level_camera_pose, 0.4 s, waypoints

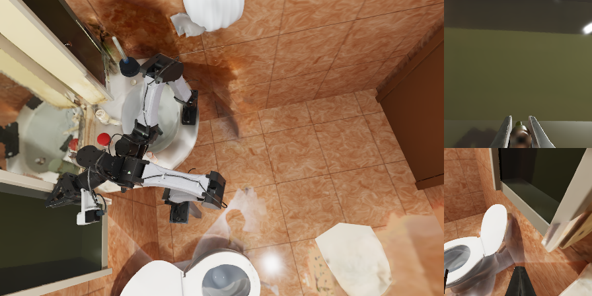R -378 908 172, -32 37 -87, -94 0 35, 0. L -462 657 87, -81 5 -58, -4 -100 -4, 20. Camera 1058, 0 94 35, 100 0 0
R405727293468537413406500535000 L384664272419505442496400496020

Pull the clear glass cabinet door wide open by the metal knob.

L391663271420505440495400498000
